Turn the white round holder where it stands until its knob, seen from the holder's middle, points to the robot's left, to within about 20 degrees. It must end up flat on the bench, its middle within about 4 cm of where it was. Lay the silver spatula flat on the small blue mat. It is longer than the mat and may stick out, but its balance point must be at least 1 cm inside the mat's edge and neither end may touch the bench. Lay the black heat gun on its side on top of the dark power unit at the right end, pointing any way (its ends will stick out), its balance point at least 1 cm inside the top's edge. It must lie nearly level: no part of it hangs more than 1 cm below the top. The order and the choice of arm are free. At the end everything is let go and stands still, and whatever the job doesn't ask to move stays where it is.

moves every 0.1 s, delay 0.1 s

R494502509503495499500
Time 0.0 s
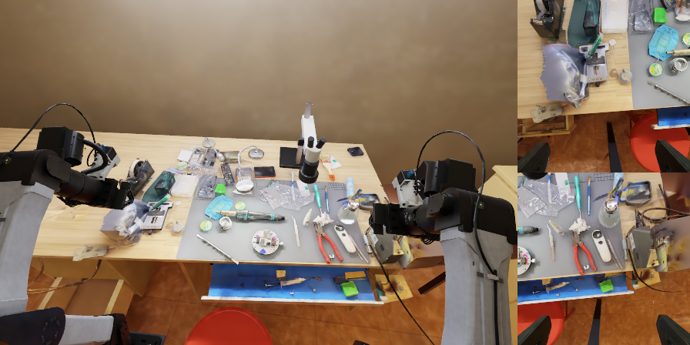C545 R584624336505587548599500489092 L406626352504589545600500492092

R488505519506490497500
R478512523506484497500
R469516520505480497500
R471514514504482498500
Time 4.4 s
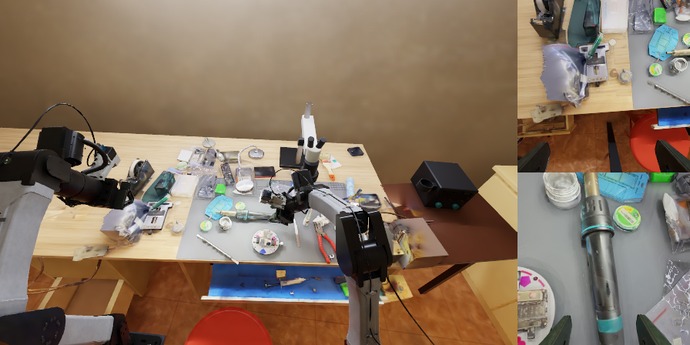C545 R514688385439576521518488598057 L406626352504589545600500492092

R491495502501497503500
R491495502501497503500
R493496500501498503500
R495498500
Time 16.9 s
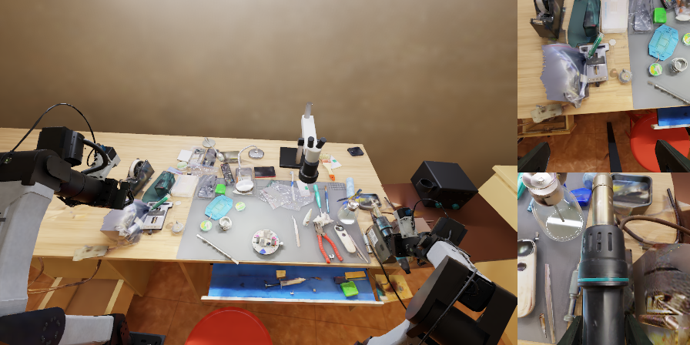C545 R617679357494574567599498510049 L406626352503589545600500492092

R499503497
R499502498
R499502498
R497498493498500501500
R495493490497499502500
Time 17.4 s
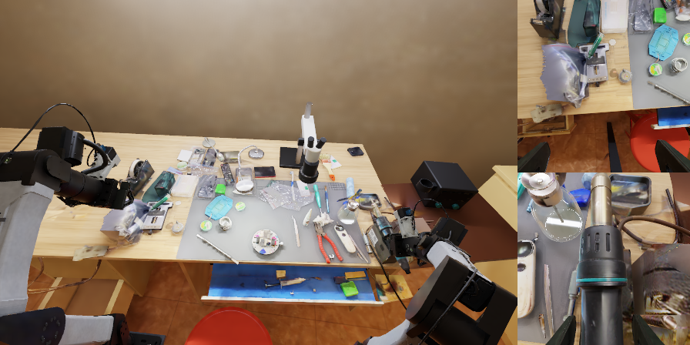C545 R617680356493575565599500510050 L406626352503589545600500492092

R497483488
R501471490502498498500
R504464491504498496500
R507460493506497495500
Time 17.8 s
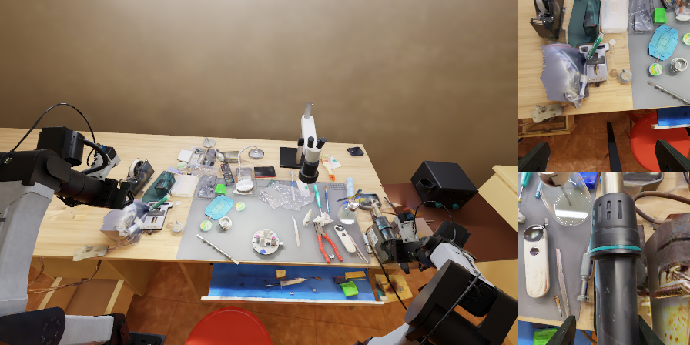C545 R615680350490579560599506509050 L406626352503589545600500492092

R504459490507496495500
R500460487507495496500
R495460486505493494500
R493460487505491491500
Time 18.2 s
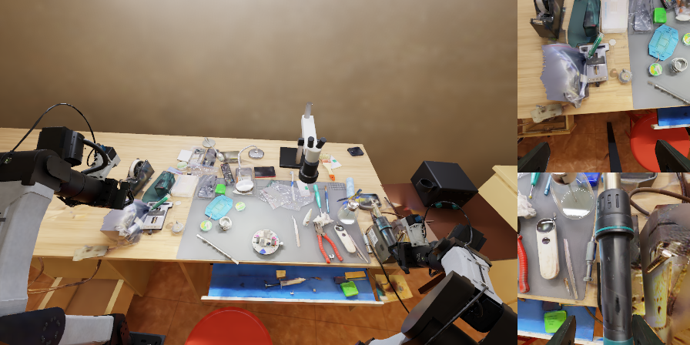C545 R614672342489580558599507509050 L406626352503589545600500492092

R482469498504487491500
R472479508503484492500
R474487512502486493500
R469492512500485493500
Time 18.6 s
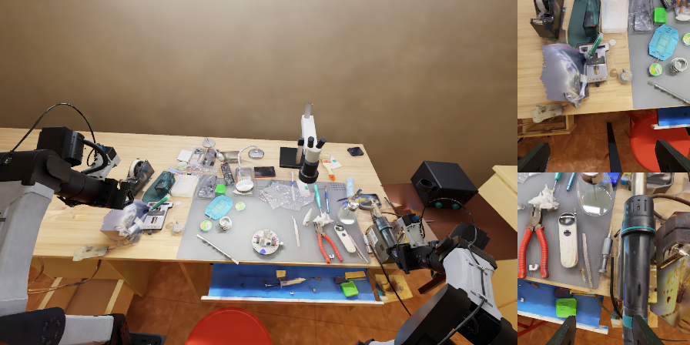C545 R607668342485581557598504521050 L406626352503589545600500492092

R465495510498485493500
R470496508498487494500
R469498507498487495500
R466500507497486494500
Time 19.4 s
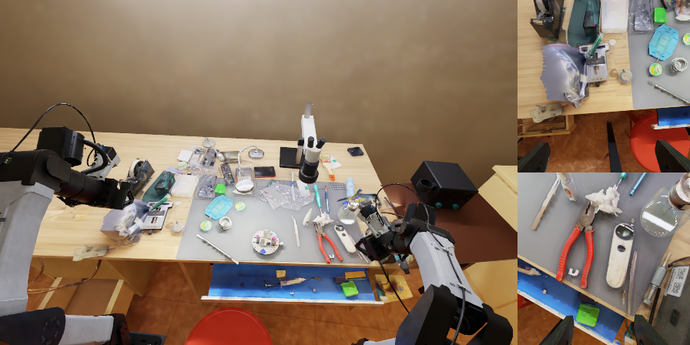C545 R583671348475587543587500550057 L406626352503589545600500492092

R462507508495486495509
R462508508495486495509
R463506510496486495500
R463502512497486494509
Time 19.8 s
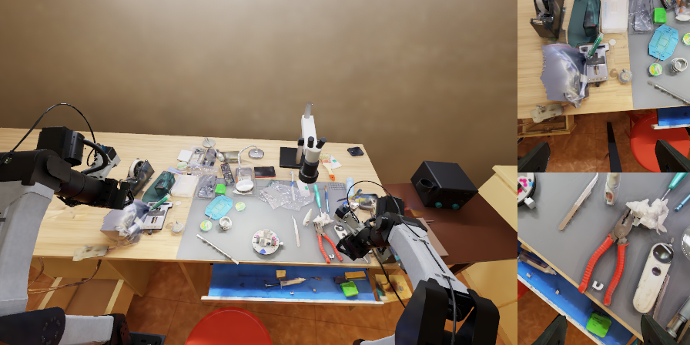C545 R569675349472590532576501565065 L406626352503589545600500492092

R463502514497486494509
R464502514498487494500
R463503513498487494513
R461503513498486494513
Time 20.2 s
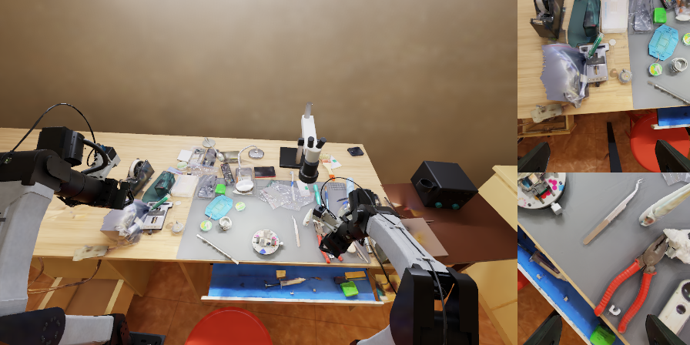C545 R557678352472593523564500577080 L406626352503589545600500492092

R462502513498487494506
R462503513498486494500
R461503513498486494500
R463503513499486494500
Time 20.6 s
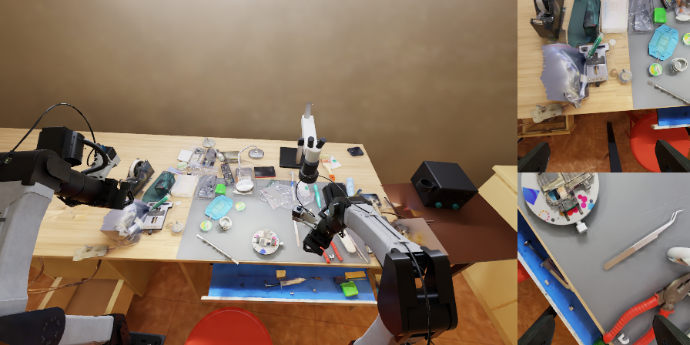C545 R544680354474596513551502586086 L406626352503589545600500492092

R462503512500485494500
R461504512500484493500
R462503512500485494500
R461505512500484493500
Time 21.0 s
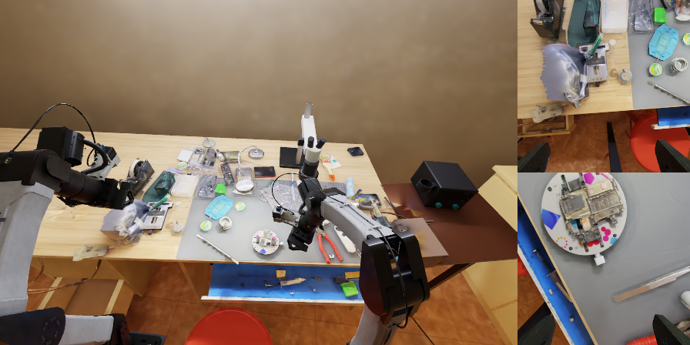C545 R531683357479597506537503593086 L406626352503589545600500492092

R463504512500484494500
R464504512501485494500
R474502510502488496500
R478500510503491497500
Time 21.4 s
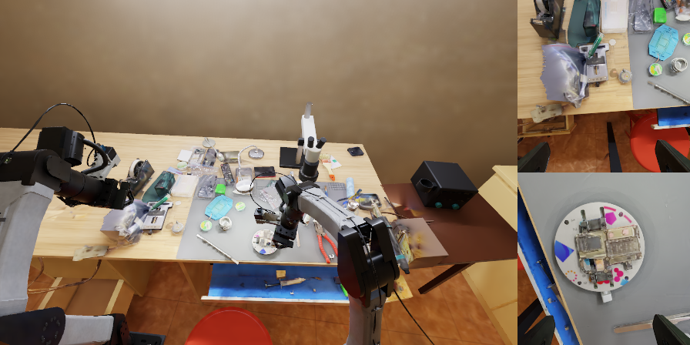C545 R520686359484599501523503597086 L406626352503589545600500492092

R481499510503492498500
R480499510503493499500
R482500508502493499500
R484500507502494499500
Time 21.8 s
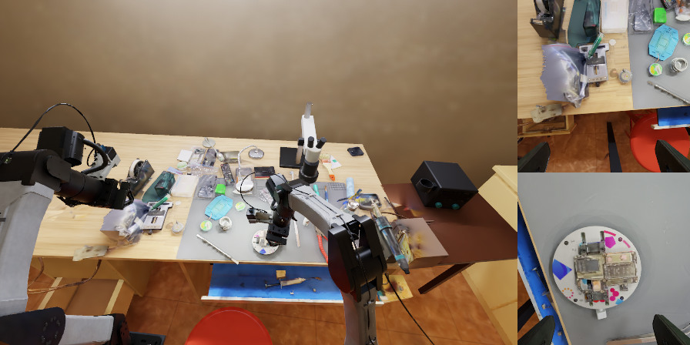C545 R516686361485599501519502598086 L406626352503589545600500492092

R486500506502494499500
R486500505502495499500
R486500505502495499500
R486499506502495499500
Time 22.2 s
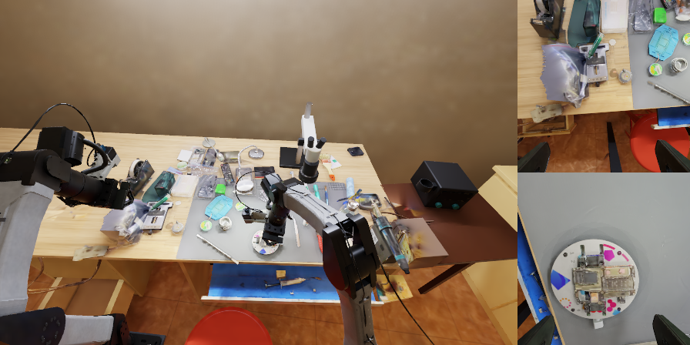C545 R513687363486599501516501599086 L406626352503589545600500492092

R489499505501495500500
R492499504501496500500
R494499503501497500500
R494498503501497500500
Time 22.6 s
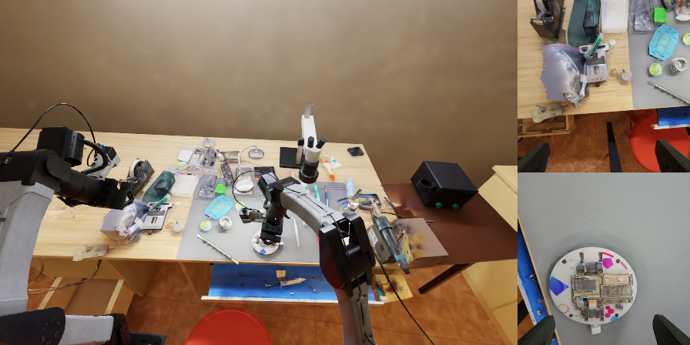C545 R512687363486599501514501599086 L406626352503589545600500492092

R494498503501497500500
R494498503502497500500
R495499502
R496500501
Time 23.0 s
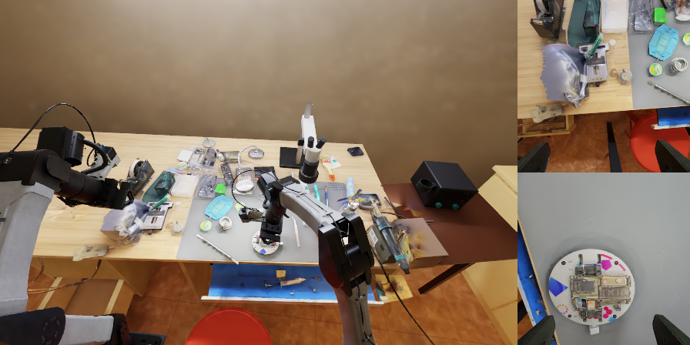C545 R511687363486599501512501599086 L406626352503589545600500492092

R498500501
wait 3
R499509500
R497518499
R498523498
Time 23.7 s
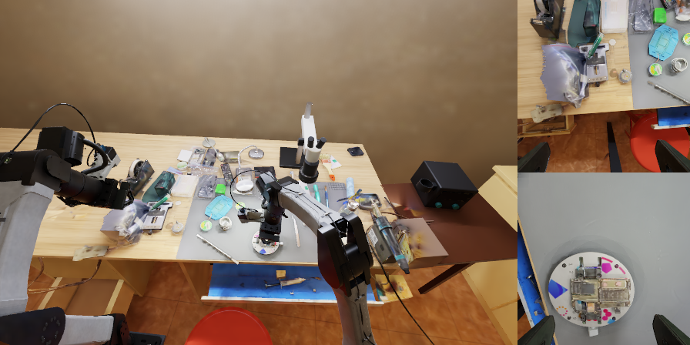C545 R509687365485599504511498599086 L406626352503589545600500492092

R501527493497501499500
R502523494497501499500
R503518495497501499500
R502515495
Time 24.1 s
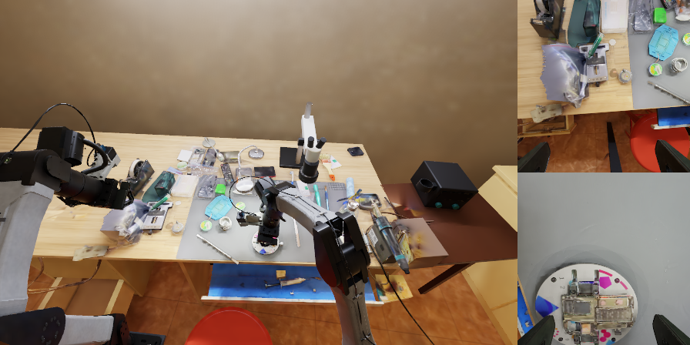C545 R509693364486599502511499599086 L406626352503589545600500492092

R502515495
R502513495
R503511495
R502508495
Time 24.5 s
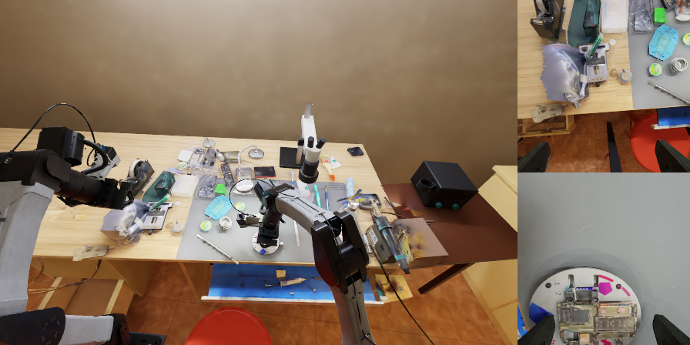C545 R509695364486599502511499599086 L406626352503589545600500492092

R502507495
R502507495499501500495
R502508495499501500495
R502506495498501499492
R503506497499501499492
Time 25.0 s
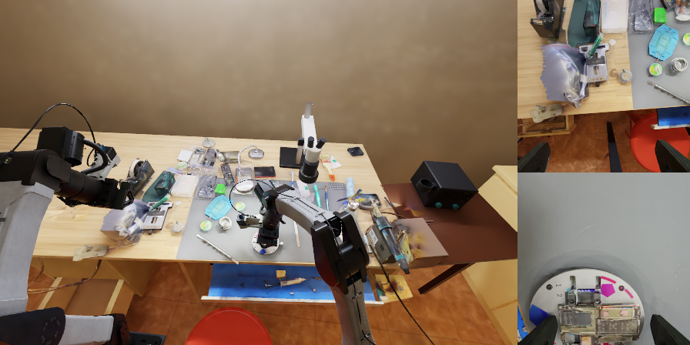C545 R509696364485599502511500599079 L406626352503589545600500492092

R502505498499501499492
R503505499500501499492
R503505500500502499492
R503505499500501499492
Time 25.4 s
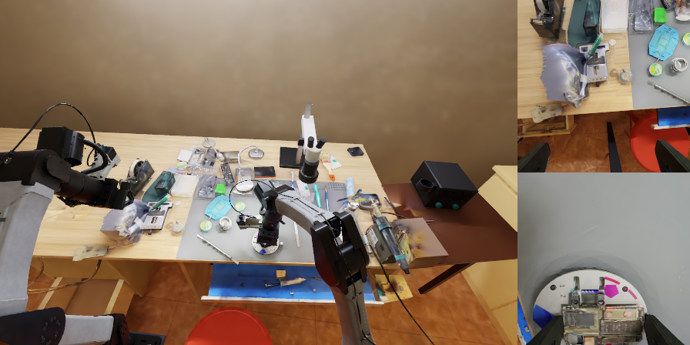C545 R509696363485599501510500599068 L406626352503589545600500492092

R503505499500501499492
R503505499500502499492
R504505500500502499492
R504505500499502499495
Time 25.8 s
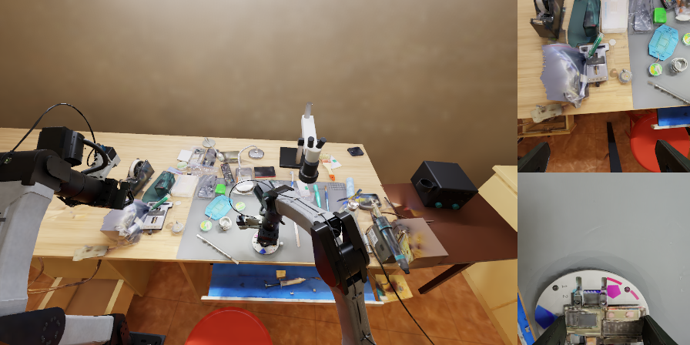C545 R509696363485599501510500599064 L406626352503589545600500492092

R503505500499502499495
R503500500500502499506
R503495500
R503486500
R503478500
R501478502
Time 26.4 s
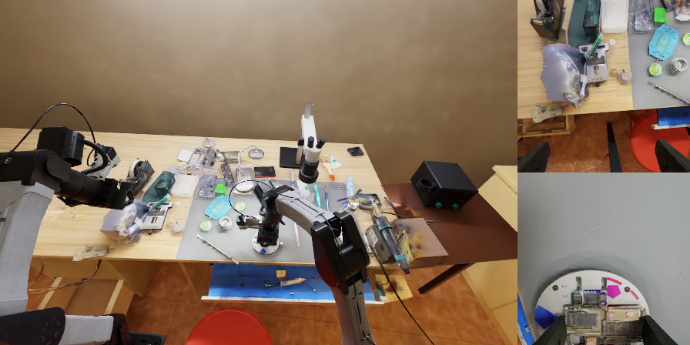C545 R509696362486599500511501599064 L406626352503589545600500492092

R500479505
R497479508503500502500
R496479508503500502500
R495479509503500503500
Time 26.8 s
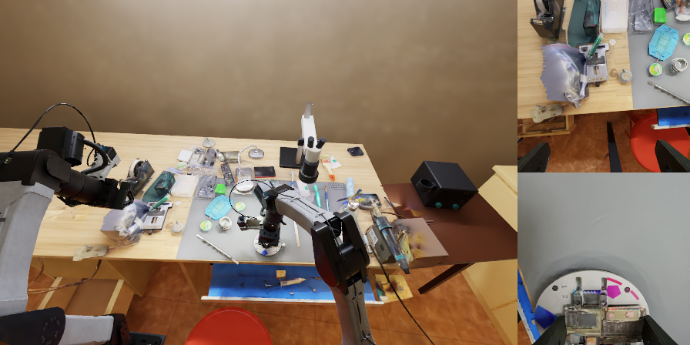C545 R510695362489599499511502599064 L406626352503589545600500492092

R495481508503500503500
R496485506503500503500
R497490502
R498492501
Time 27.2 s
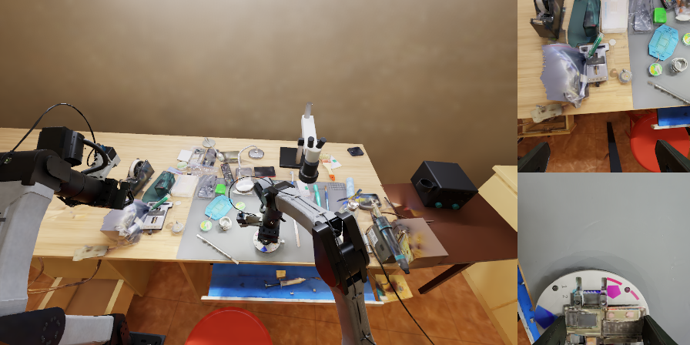C545 R510692363488599501511501599064 L406626352503589545600500492092

R498492501
R498492501
R498493500
R498493500
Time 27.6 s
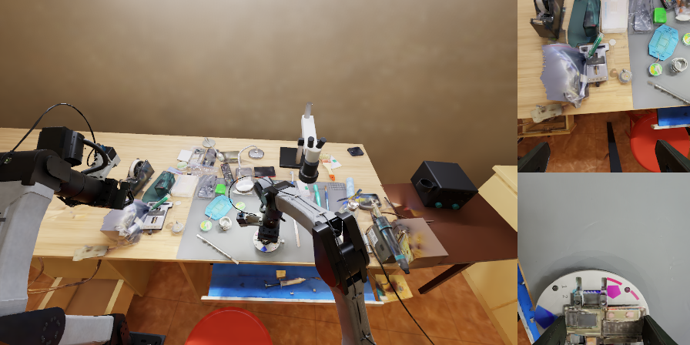C545 R509692363488599501511501599064 L406626352503589545600500492092

R498494500
R499494500
R499494501
R500495500
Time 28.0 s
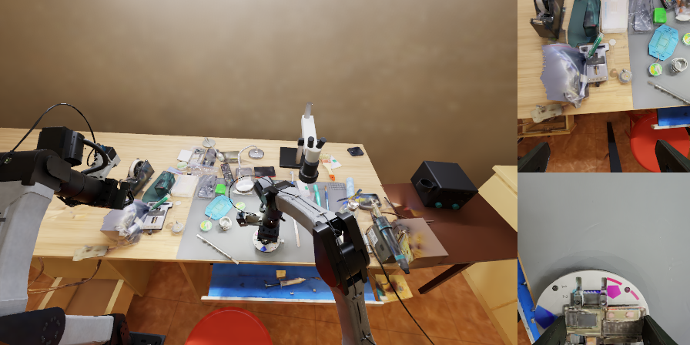C545 R509691363487599501511500599064 L406626352503589545600500492092

R500498500
hold
hold
hold
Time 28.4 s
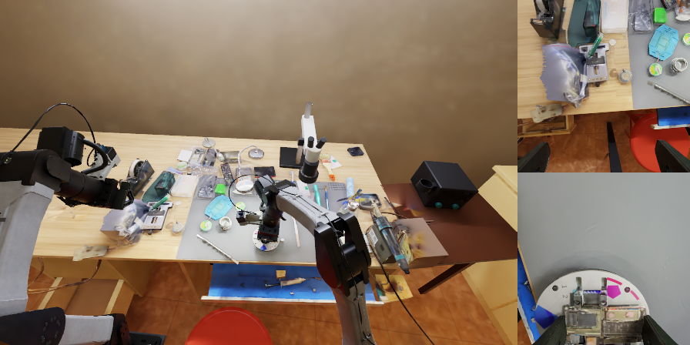C545 R509690363486599502511500599064 L406626352503589545600500492092

hold
R501501501500507500500
R501501502500514500500
R503501502499520500500
R505502501499524500500
R507503501500527499500
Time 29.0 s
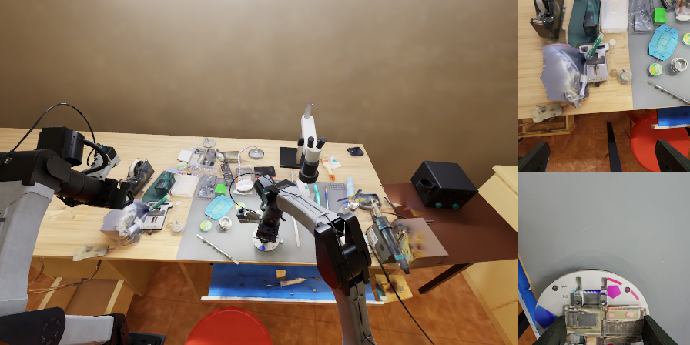C545 R509690364485599503525501597064 L406626352503589545600500492092

R508504499500529498500
R510505499499530497500
R511506500499531497500
R511506500500531497500
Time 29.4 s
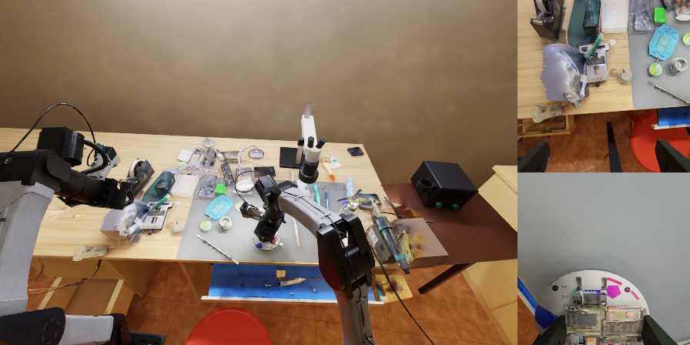C545 R510689364487599506547501588064 L406626352503589545600500492092

R511505499500531497500
R510505499500531497500
R509505499501530498500
R509505498501530497500
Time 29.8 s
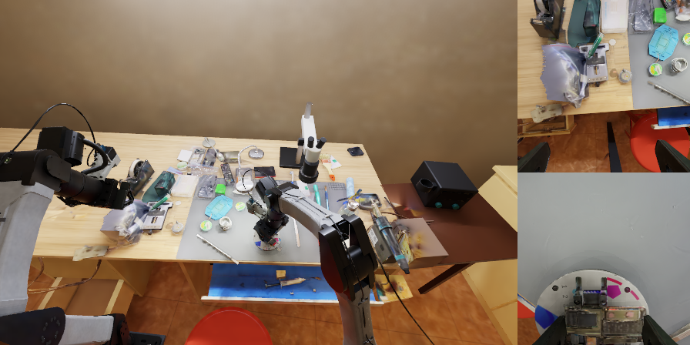C545 R512689364490599509573501568064 L406626352503589545600500492092

R509505497500530497500
R508505497500530497500
R508505496500530497500
R509506496500530496500
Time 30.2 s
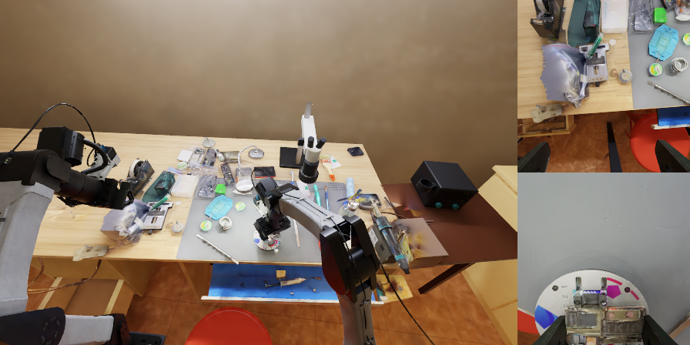C545 R513689364493599511589502546064 L406626352503589545600500492092

R509505496500530496500
R509505495500530496500
R509505494500530496500
R510505494500530496500
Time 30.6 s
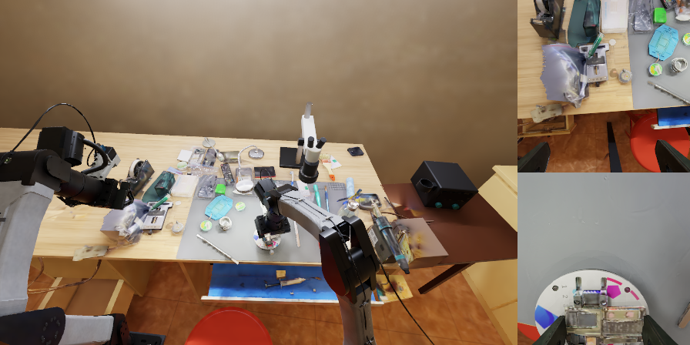C545 R514689364496599512598502519064 L406626352503589545600500492092

R510505494500530496500
R510505494500530495500
R510505494501530495500
R509505495501530495500
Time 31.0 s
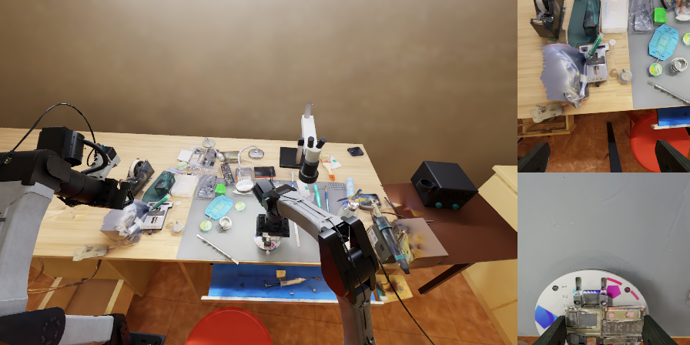C545 R515689362500599511600501491064 L406626352503589545600500492092

R508505496501530495500
R508505496501531495500
R507504499502530496500
R506504500502530496500
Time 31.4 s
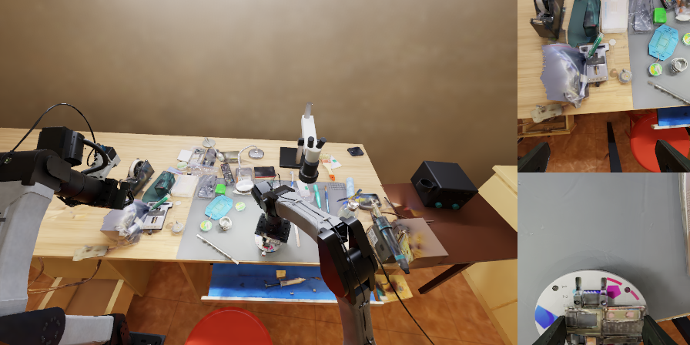C545 R516689360504600509593499463064 L406626352503589545600500492092

R505504501502530495500
R504504502502530495500
R504507502502530495500
R505511501501530494500
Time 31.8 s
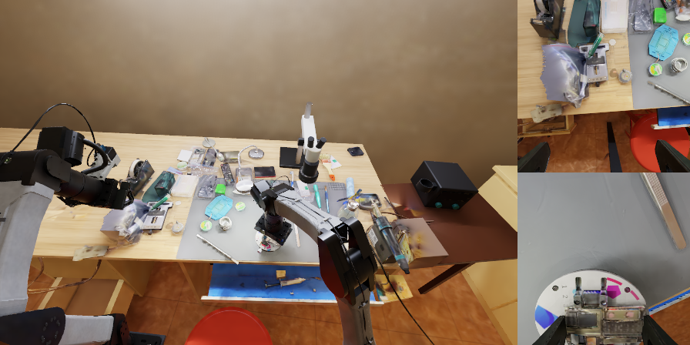C545 R516687359506600508579500439064 L406626352503589545600500492092

R505514500500530494500
R504516500500529494500
R505518500499529493500
R505519499498529493500
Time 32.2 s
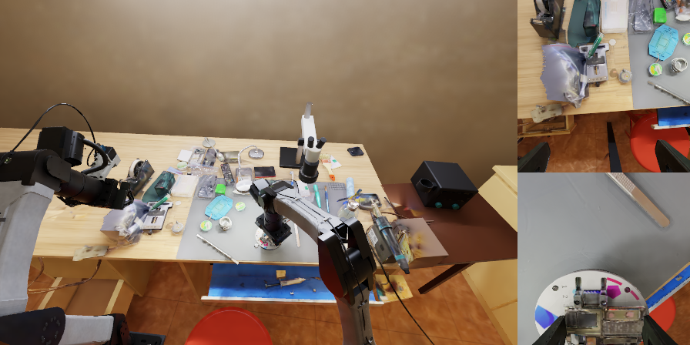C545 R516685359508600506561500421064 L406626352503589545600500492092

R505519500499530493500
R504518500499529493500
R504518500499529493500
R502519501499527494500
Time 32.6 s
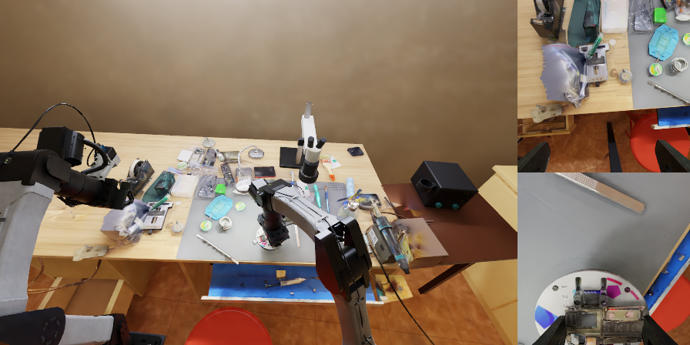C545 R517685358510599502534498406064 L406626352503589545600500492092

R502520502499525494500
R502523501499519494500
R503525500498513494500
R503526500498508494500
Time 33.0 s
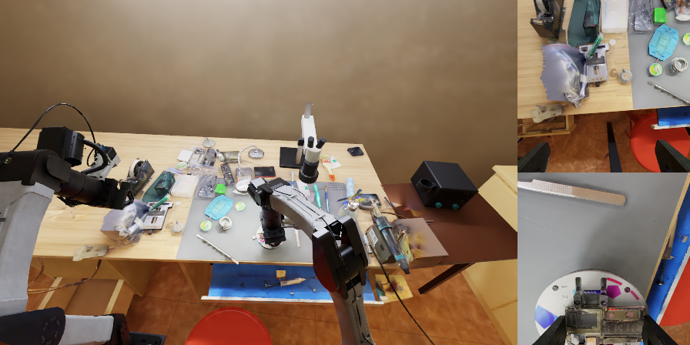C545 R517686358511599500514499401064 L406626352503589545600500492092

R503524500497505495500
R504523499497503495500
R504522499497502495500
R504521499497501494500
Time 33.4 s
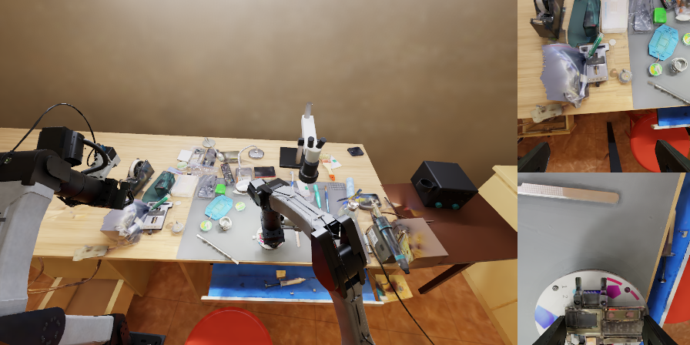C545 R516687358511599500510498401064 L406626352503589545600500492092

R504521499497501494500
R504521500498501494500
R504518500498501495500
R504510500500500496500
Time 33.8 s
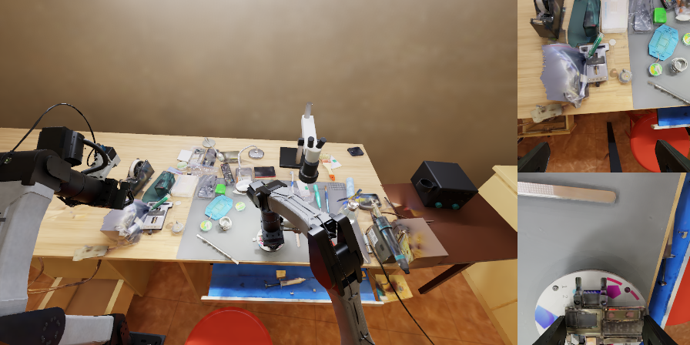C545 R517691357514599496509495401064 L406626352503589545600500492092

R503504501
R502502500
R502502498
R502502498
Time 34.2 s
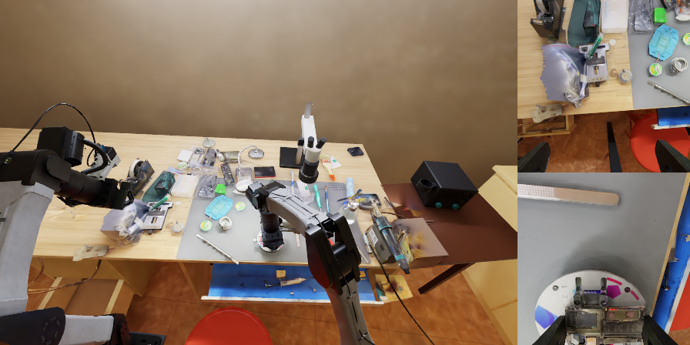C545 R517692358515599498509496401064 L406626352503589545600500492092

R502502498
R501501499
hold
hold
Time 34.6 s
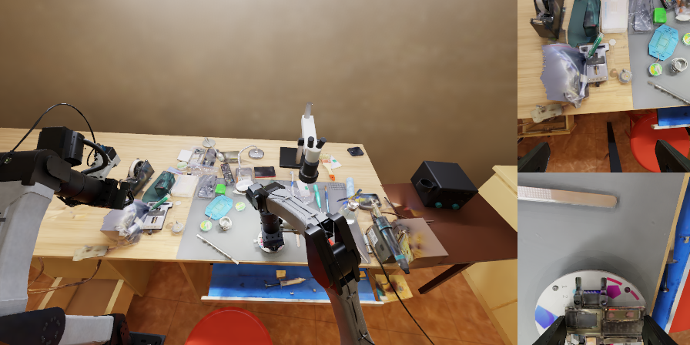C545 R518692358516599497509496401064 L406626352503589545600500492092

hold
R500505500
R500509500
R501510499
R501509499
R501509499
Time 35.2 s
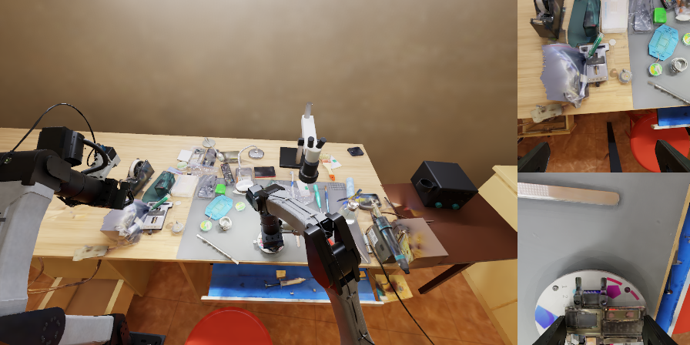C545 R517694358516599498509496401064 L406626352503589545600500491092

R501507499
R501505499
R501503499499500499522
R501501499499500499522
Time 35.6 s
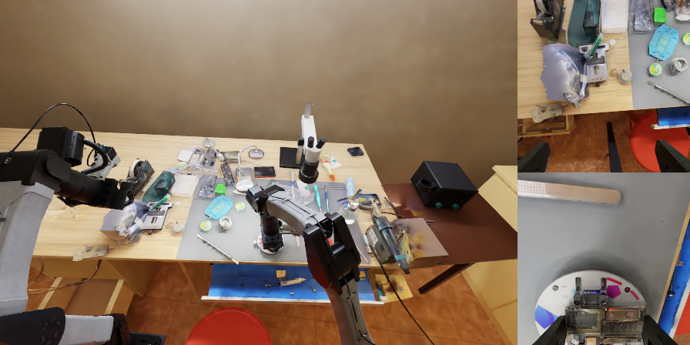C545 R517695358516599498509497401073 L406626352503589545600500491092

R501501499499500500512
R499500500
R499497500
R499495500
R499495500
R499495500
R499495501
R499495501
R499495501
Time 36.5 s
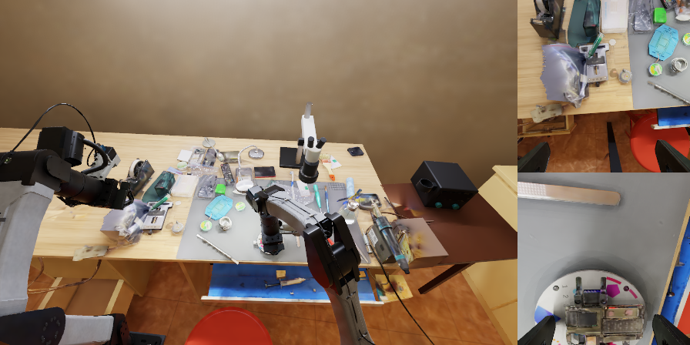C545 R518695358516599498509496401085 L406626352503589545600500491092

R498496501
R499497501
hold
hold
